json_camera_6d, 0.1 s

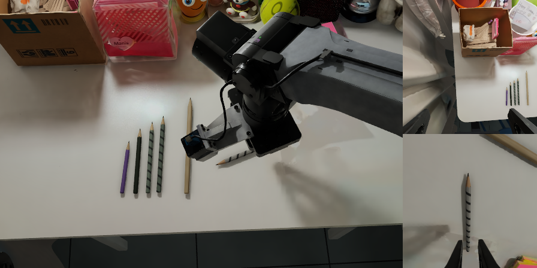R 88 3 694, 6 35 93, -37 -86 35, 21. L -326 -114 493, 8 -13 99, 100 1 -8, 94. Camera 709, -6 -35 -93
{"right": {"position": [0.088, 0.003, 0.694], "rotation": [-0.925, 0.370, -0.083, -0.375, -0.860, 0.347], "gripper": 0.021}, "left": {"position": [-0.326, -0.114, 0.493], "rotation": [-0.004, -0.991, -0.131, 0.997, 0.006, -0.080], "gripper": 0.094}}

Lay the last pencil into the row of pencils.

{"right": {"position": [0.092, 0.015, 0.720], "rotation": [-0.926, 0.370, -0.078, -0.373, -0.857, 0.354], "gripper": 0.021}, "left": {"position": [-0.326, -0.114, 0.493], "rotation": [-0.004, -0.991, -0.131, 0.997, 0.007, -0.080], "gripper": 0.095}}
